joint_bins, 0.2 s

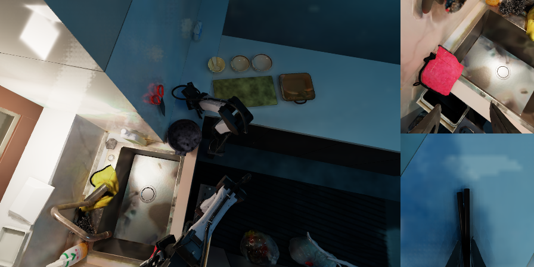R joints -33 73 28 -20 13 24, 196 -369 18, 22 -41 -89, -86 -51 2, 10. L joints 61 58 73 -73 15 21, 147 380 259, 47 33 -82, 59 -81 1, 57. Camera 55 106 1088, 6 -26 -96, -98 -21 0

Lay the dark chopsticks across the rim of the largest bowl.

127 119 139 105 126 127 0 128 128 128 128 128 128 161
